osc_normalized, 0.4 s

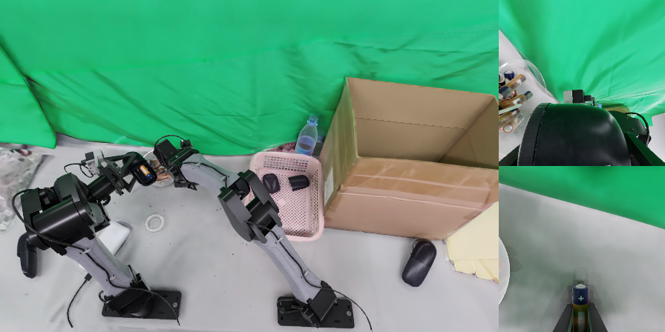R 400 149 15, 44 -1 -90, 20 -97 11, 14. L 361 307 145, 79 -62 -2, -6 -11 99, 77. Camera -109 -40 877, 55 0 -84, 4 -100 2

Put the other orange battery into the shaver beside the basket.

[-0.064, -0.021, 0.243, 0.020, -0.014, 0.012, 1.00, 0.000, 0.000, 0.000, 0.000, 0.000, 0.000, 0.22]
